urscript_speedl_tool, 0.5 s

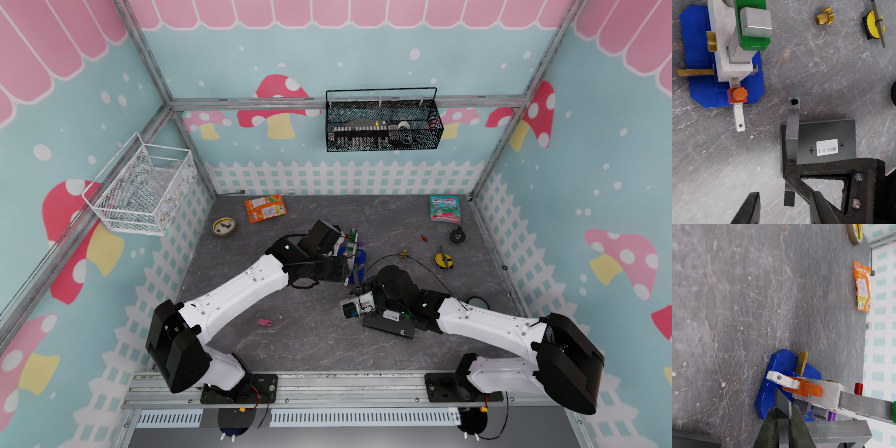R 62 752 357, -63 61 48, -20 -73 66, 8. L 21 687 381, 50 81 29, 86 -43 -29, 31. Camera 876, 0 78 63, 100 0 0

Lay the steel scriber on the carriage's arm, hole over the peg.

speedl(in_tool([0.000, -0.001, 0.000, 0.01, 0.00, 0.00]), a=5) # right
rq_move(255) # right
speedl(in_tool([0.000, 0.000, 0.000, 0.00, 0.00, 0.00]), a=5) # left
rq_move(170) # left
